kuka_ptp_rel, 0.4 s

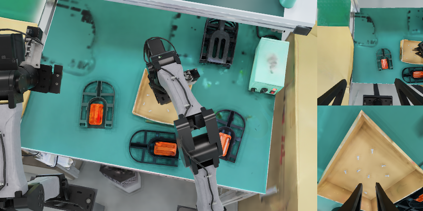R joints 30 126 101 -66 1 85, 365 -19 44, -1 -1 -100, -82 -57 1, 27. L joints 13 77 99 -84 6 10, 277 280 314, 47 2 -88, 3 -100 -1, 92. Camera -41 -86 1262, 29 6 -96, 19 -98 0

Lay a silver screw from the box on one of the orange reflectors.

R: PTP_REL {A1 0.76, A2 1.46, A3 -3.79, A4 5.16, A5 -0.03, A6 0.72}
R: GRIP(25.8)
